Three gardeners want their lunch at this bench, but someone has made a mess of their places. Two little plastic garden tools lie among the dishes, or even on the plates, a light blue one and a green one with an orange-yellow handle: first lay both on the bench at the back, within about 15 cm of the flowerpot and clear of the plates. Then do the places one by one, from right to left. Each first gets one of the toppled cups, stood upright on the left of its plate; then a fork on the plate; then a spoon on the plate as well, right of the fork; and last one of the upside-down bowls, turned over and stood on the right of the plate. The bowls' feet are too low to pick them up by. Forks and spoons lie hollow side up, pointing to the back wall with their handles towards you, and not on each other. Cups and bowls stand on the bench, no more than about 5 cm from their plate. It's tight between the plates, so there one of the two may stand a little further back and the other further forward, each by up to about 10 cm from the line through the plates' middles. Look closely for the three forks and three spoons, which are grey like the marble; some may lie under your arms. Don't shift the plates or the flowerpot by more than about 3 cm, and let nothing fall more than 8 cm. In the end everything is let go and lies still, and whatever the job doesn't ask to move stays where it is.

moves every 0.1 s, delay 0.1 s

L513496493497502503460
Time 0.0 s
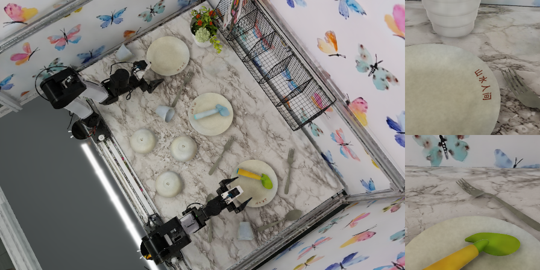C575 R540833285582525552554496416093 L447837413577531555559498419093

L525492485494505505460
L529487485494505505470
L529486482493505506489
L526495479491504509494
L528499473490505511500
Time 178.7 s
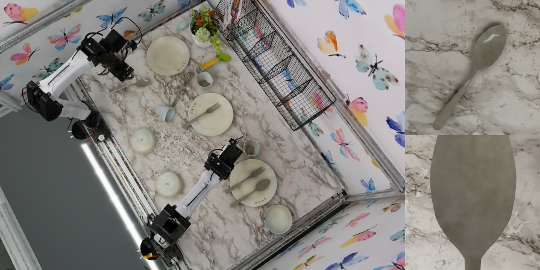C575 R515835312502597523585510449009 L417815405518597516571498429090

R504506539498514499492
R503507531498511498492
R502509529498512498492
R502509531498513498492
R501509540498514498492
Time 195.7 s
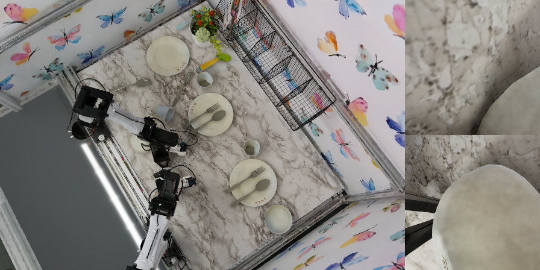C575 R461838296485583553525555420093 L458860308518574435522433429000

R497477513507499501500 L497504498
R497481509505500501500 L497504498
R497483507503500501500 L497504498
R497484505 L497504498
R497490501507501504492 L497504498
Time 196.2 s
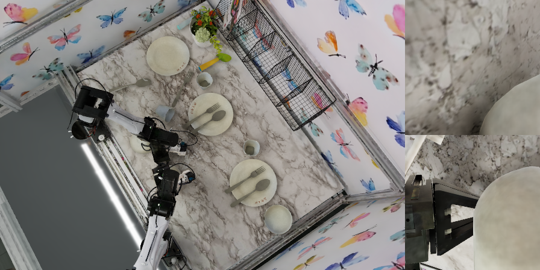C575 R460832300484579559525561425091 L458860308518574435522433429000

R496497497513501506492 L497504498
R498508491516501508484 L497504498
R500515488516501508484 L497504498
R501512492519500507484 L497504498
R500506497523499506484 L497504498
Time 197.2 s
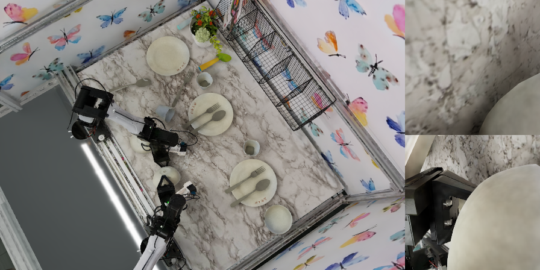C575 R459839295476548584512588453037 L458860308518574435522433429000

R496482523509499500484 L497504498
R497486517506499500484 L497504498
R503487512505502499484 L497504498
R508476499503503499487 L497503498
R509467488500503499490 L497504498
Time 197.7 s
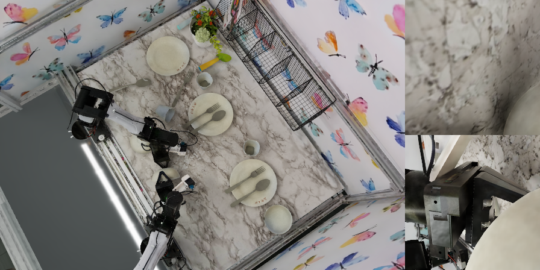C575 R457835300473542586512591460011 L458860308518574435522433429000

R507471488500502499492 L497504498
R502478494501500498495 L497504498
R497493497500497500495 L497504498
R497500498498497500490 L497503498
R498494501 L497504498
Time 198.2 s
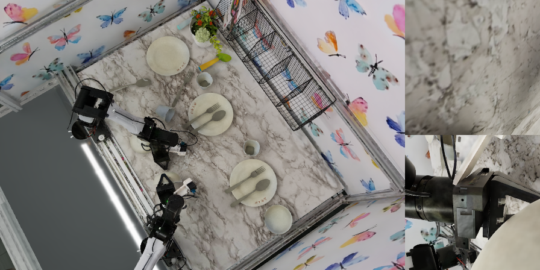C575 R459829297476544587510590457011 L458860308518574435522433429000

R499490503503498498490 L497504498
R501489504504499498490 L497504498
R501489503504499498490 L497504498
R501492503503499498490 L497504498
R501494502 L497504498
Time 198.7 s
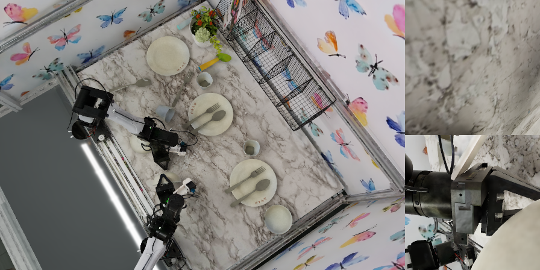C575 R459828297475543587512590459011 L458860308518574435521433429000

R501496502 L497504498
R501498501 L497504498
L497504498
L497504498
R512499505497502496490 L495493509
R524499509492503492490 L493483519
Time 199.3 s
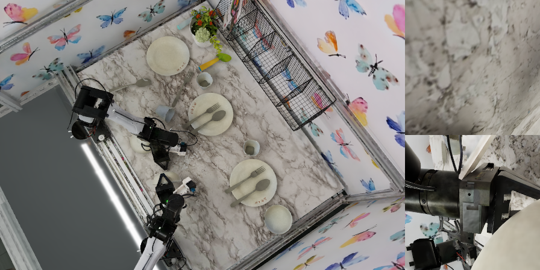C575 R459827298475542587513591460011 L458860308518574435521433429000

R526500510491503491490 L493479522500500500500
R527505508488503490490 L499471528502499497500
R524511505486502490490 L507463528502498493500
R526512504484503489490 L513456531502497490500
R526512505483502489490 L515455534503496489500
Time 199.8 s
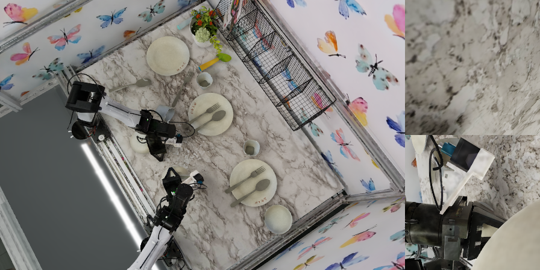C575 R469825304481554582522584450011 L453855320516579441529439426000

R524514504482502489490 L515456535504496489500
R523516503481502489490 L514456535505496489500
R521517501480501489490 L513457536505496489500
R519518500480500489490 L511458538506496489500
R517518500479499489490 L510460539507496490500
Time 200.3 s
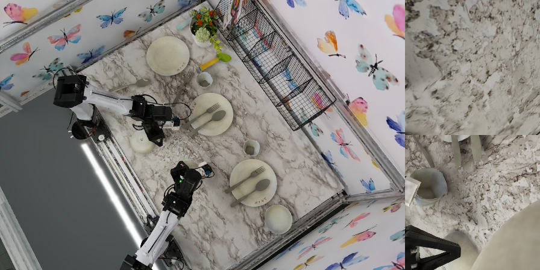C575 R480825311491570571533569436011 L453845337525584452535446423000

R515518500479499489490 L507462540508496490500
R514518499479499489490 L506463541508495490500
R514518498479498489490 L504464542509495490500
R514518496479498489490 L503464542510495491500
R514518496478498489490 L502465543510495491500
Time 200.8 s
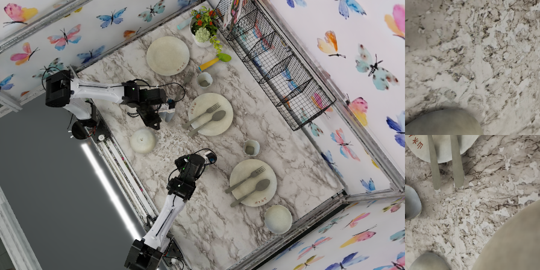C575 R486827317498581558544553428011 L449838354530589465542455421000

R513518495478497489490 L501466543511495491500
R514518495478497489490 L498467543511495492500
R514518493477497489490 L497467543511496493500
R514518492477497489490 L496467543512496493500
R514518491476496489490 L493467543512495494500
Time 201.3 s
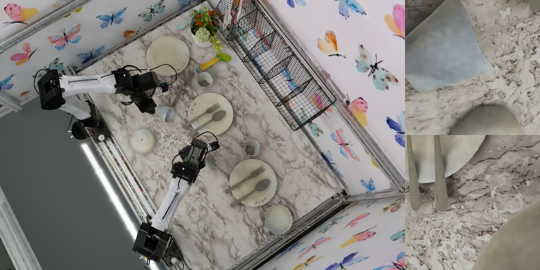C575 R491829323506588546554537424011 L444833369531593479550465421000

R514519490476495489490 L490467541512495494500
R514519489476495489490 L489467541512495495500
R514520487475495489490 L487468540512496496500
R514519486475495490490 L485468540513496497500
R514519486475494490490 L483469539513496497500
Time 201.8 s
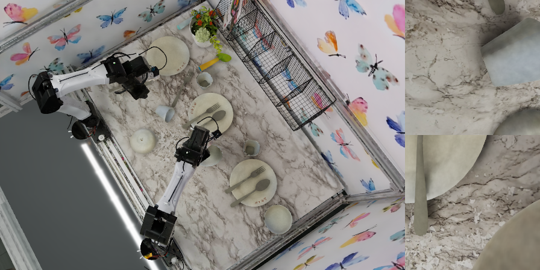C575 R498832329514594531563515424011 L434827385527596495561479423000

R514519485474494490490 L481469538513496498500
R513520483474493490490 L479469537512496499500
R513520482473493490490 L478469537512496499500
R512521481473493490490 L476470536512496500500
R512521480473493490490 L474471534512496501500
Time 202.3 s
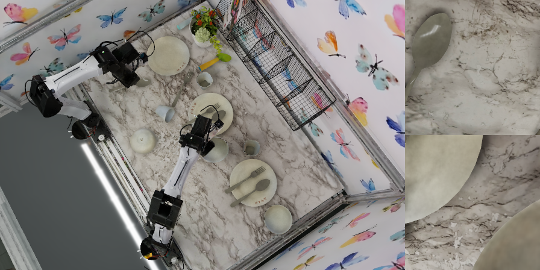C575 R503835333521596518570498429011 L424822397520598505568490428000

R511521480472493491490 L473472534512496502500
R513523479470491490490 L484476525510499499500
R514525480468490489490 L495479516508501496500
R513529478466488488490 L505481509507503494500
R511531476464487488490 L508481508506502493500
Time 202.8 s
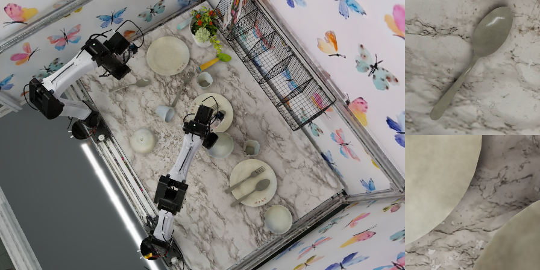C575 R508843337529596502577478440011 L415820403511599511572500430000

R508530473467489490490 L509481508506501492500
R506526471472492492490 L510481508506501492500
R504520470476495493490 L509484507505501493500
R504514471479496493490 L507490506504501495500
R503512473482497494490 L505496504502500497500
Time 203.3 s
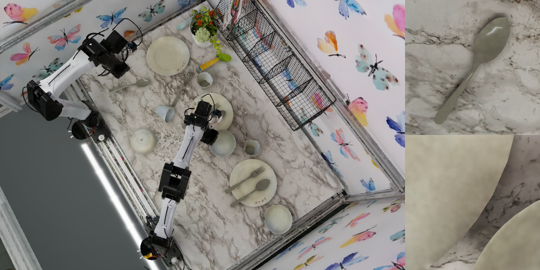C575 R510853338535593490581465453011 L416816405516597516571500429000

R502512474484498494490 L503499502
R502513474485499495490 L503500501
R501515474485500495490
R500519472484500496490
R499519470483500496490
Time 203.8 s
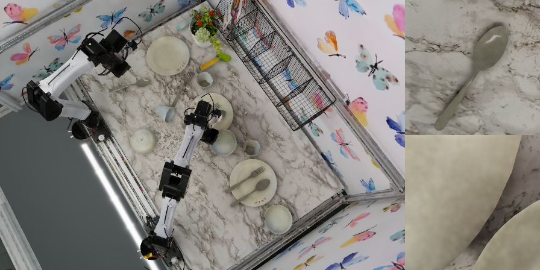C575 R510855339536593490581463454011 L417815406518597517571500429000

R499516470484500496490
R499513470484500496490
R499511471485500496490
R499510471485500497490
R499510471485500497490
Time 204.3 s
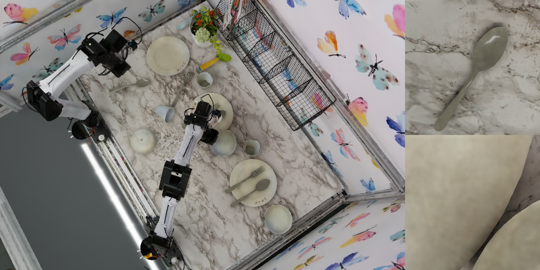C575 R511856338538592488580461456011 L417815406518597517571500429000

R498509473486500498490
R497508476488501500490
R496507482490501501490
R496506487494501502490
R496505492496501502490
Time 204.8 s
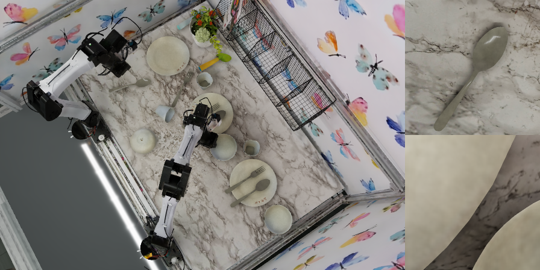C575 R511857332542588478579453461011 L417815406518597517571499430000

R496504497499501503490
R497503499
R497503501
R497503501
R498502502
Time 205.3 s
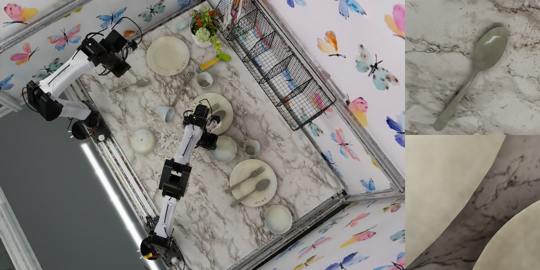C575 R511858331541588477579453461011 L417815406518597517571499430000

R498502501
R498502502
R497502502
R497502502
R497502502
R498502502
R498502502
R498502502
R498502502
R499502502
R499502502501500501520
R499502502501500501520
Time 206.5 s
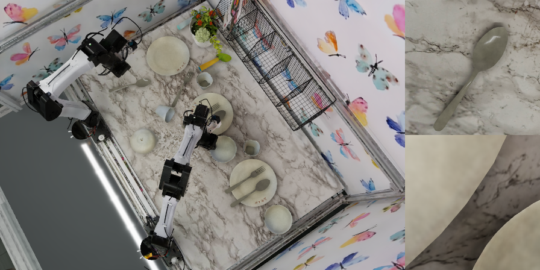C575 R510858331539589477580455461014 L417815406518597517571499430000

R501501501500500499516
R504498501500499497500
R504498501500499497500
R504498501500499497500
R499480504500499497500
R494462506500499497500
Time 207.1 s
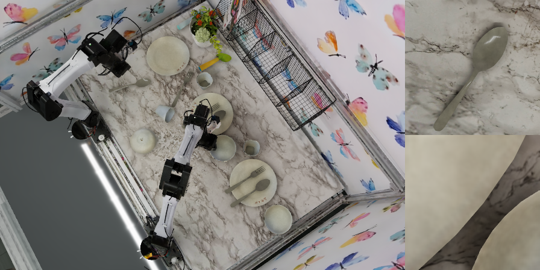C575 R508858331535591477581458459029 L417815406518597517571499430000

R490449510501495501540
R489439510501490503540
R489445507501485507540
R489452504500481510525
R487461504501478511515
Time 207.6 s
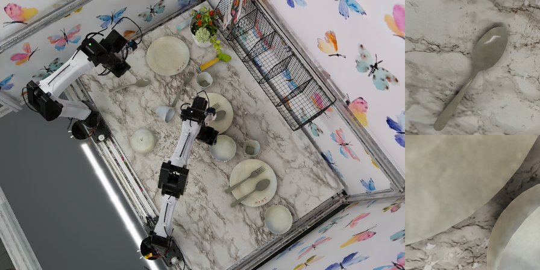C575 R502846338525596484589471464089 L417815406518597517571499430000

R487464507503477511500
R486471509504476511500
R486473511506475510500
R486479513507475510500
R487483514508475509500
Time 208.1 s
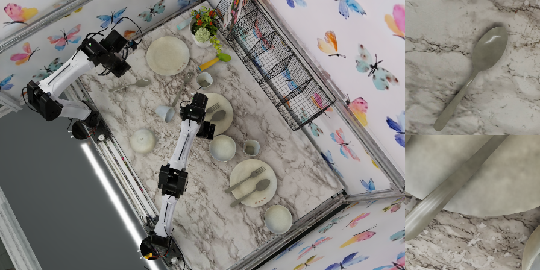C575 R493841342506600494599494487092 L417815406518597517571499430000

R487483516510475509500
R487487517511475508500
R488488519512475508500
R490489520513475507500
R491489520515475507500
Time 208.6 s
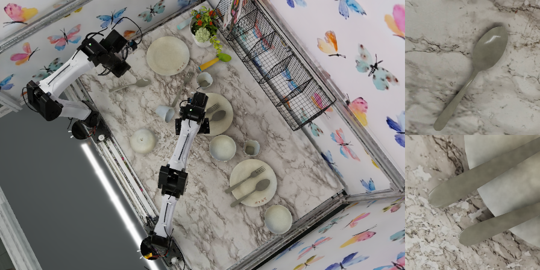C575 R484840348484599504598515516092 L417815406518597517571499430000

R491488519516475506500
R492487518518476506500
R492487517518476505500
R492486516519476505500
R492482517521477504500
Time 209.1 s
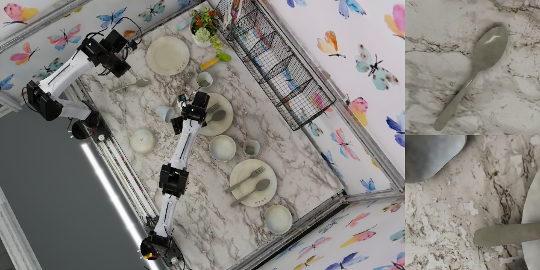C575 R478840353468594514588524541092 L417815406518597517571499430000

R491483516521477504500
R491482515522477503500
R491479516524478503500
R491479515525479503500
R491478514525480502500
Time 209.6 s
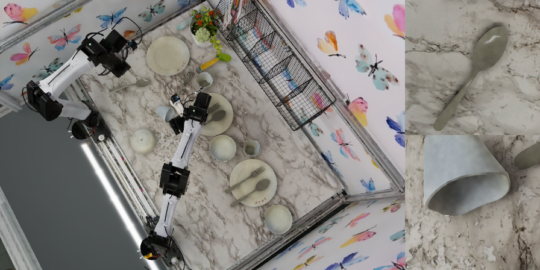C575 R471841358450584522570524567092 L417815406518597517571499430000

R492475514525482500500
R494473513524485499500
R496472512521488497500
R497470511520489496500
R497469511519490496500
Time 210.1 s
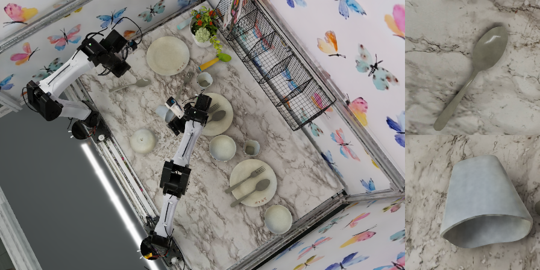C575 R467842360441576527559517579092 L417815406518597517571499430000

R496471509518491496500
R496472508517492496500
R498473506515494495500
R501471506513495494500
R502469505512496494500
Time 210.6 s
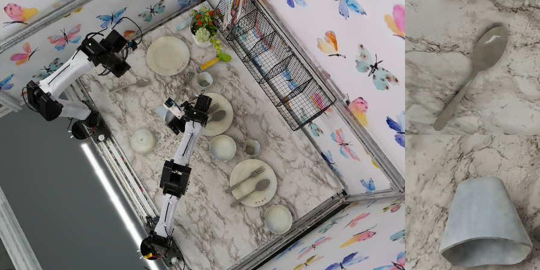C575 R465842362437571530553512584092 L417815406518597517571499430000

R503469504511497493500
R503470504510498493500
R504470504510498493500
R504473503508499493500
R503482502505499494500
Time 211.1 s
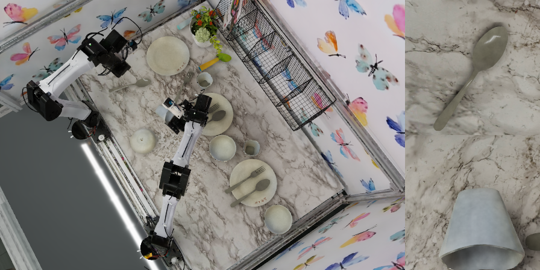C575 R465836363438570534552504586092 L417815406518597517571499430000

R502493501502500496500
R502503500
R502505500
R502504500
R501503499
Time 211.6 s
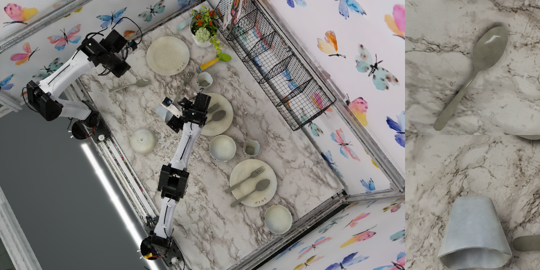C575 R466834363440572535551500586092 L417815406518597517571499430000

R500503499
R500502500
R500502500
R500502500
R500502500
R500502500
R500502500
hold
R500502500
R500502500
R500502500
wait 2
R495515503502499504500
R490529506504498507500
R484540510504497508500
R480540515504497507500
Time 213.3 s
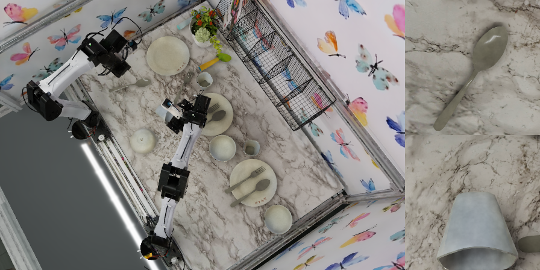C575 R464841363437570535551502586092 L417815406518597517571499430000

R478536518505498505500
R475532517504499504500
R479524514503499503500
R484518513503500502500
R490512509
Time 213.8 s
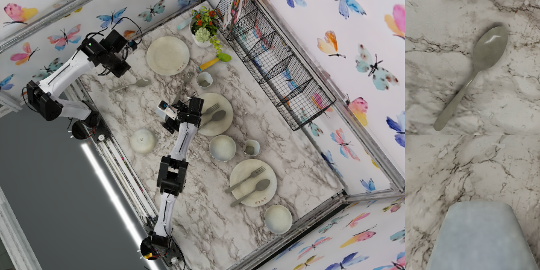C575 R457853368435567536549501587092 L417815406518597517571499430000

R494508505
R495506503500500502495
R496506501500500502495
R496507500499500502490
R496506499499499502490
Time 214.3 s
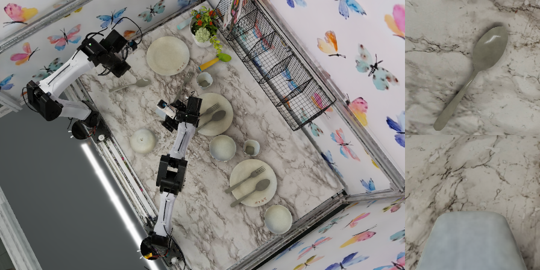C575 R456854369435566538550499587085 L417815406518597517571499430000

R495506499499499502490
R495505499499499502490
R496502499500499501490
R497499500500500501490
R499499500500500501490
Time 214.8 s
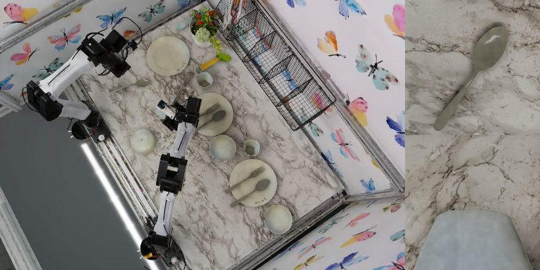C575 R456856369434566537549501587070 L417815406518597517571499430000

R499499500500500500495
R499499500500500500495
R499491500500500500495
R499483499500500500505
R500467500
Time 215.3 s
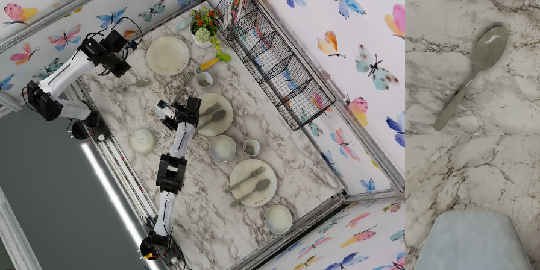C575 R455855369434566536549502587070 L417815406518597517571499430000

R501451501
R502452503
R502458504504500499500
R502466502504500499500
R502468503505500499500
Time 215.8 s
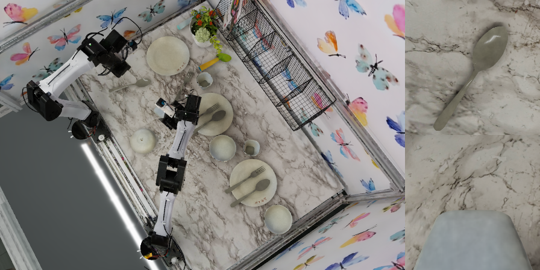C575 R455852368433567533549506587070 L417815406518597517571499430000

R503468505506500498500
R503468506507500498500
R503469507507500498500
R503476506506500499500
R502489504503500499500
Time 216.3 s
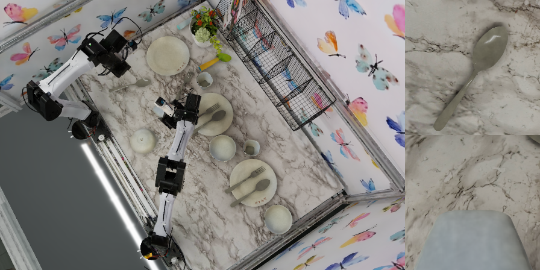C575 R455843369434566536549501587070 L417815406518597517571499430000

R501502500
R501508498
R501508498
R501508499
R501508499
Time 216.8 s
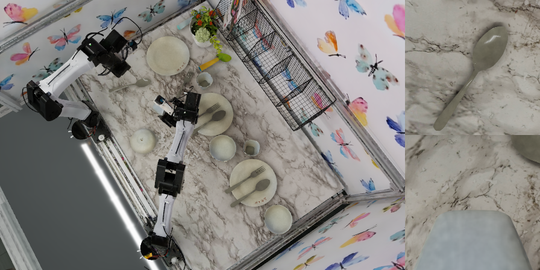C575 R455842369434566537549500587070 L417815406518597517571499430000

R501508499
R501508499
R500507499
R500507499
R500507499
R500507499
R500507499
R500505499
R500503500
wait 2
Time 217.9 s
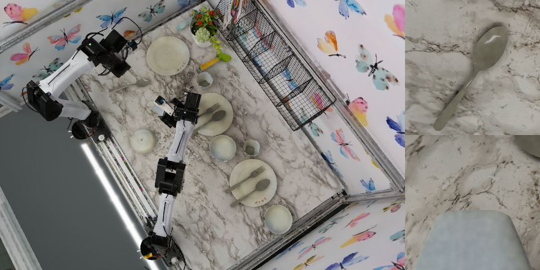C575 R455843369434566536549502587070 L417815406518597517571499430000

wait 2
R490500510499505498500
R481500520498510496500
R473494527497516495500
R468484531498521495500
R469483535500524496500
R474480539503526497500
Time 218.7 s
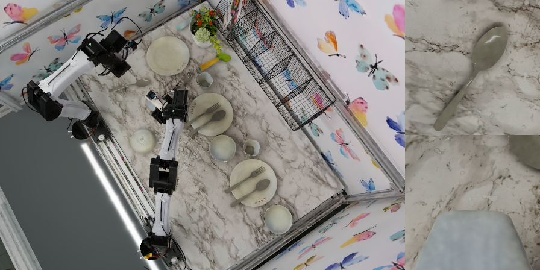C575 R443847375442571539560505580070 L417815406518597517571499430000

R486475536506523498500
R490482538508523500500
R491491537508522502500
R492497535508521502500
R496505529507517502500
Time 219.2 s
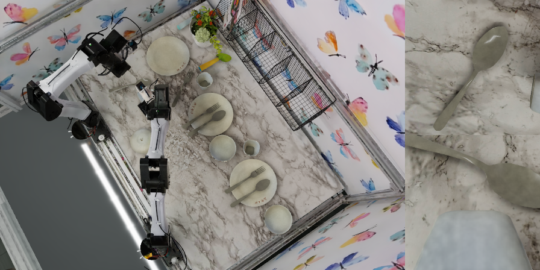C575 R435846385453570553576503565070 L417815406518597517571499430000

R498511522506512501500
R502512517506510501500
R504508515506508500500
R504501515507507500500
R502496515507505500500
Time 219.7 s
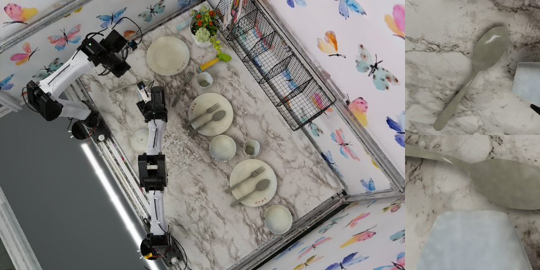C575 R434854388456570557582504558070 L417815406518597517571499430000

R502496514507504499500
R501498512506503499500
R501500510505503499500
R501501509505503499500
R501500508504503499500
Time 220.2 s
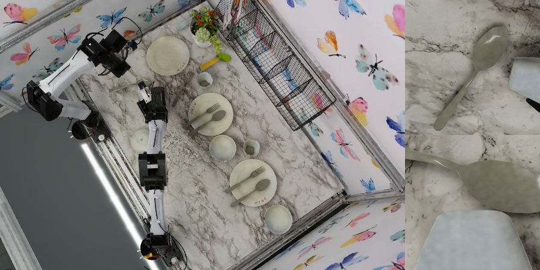C575 R434855389456568559582503557070 L417815406518597517571499430000

R501499508504503499500
R501500507503503499500
R501499506503503499500
R501499506503503499500
R502499506502503499500
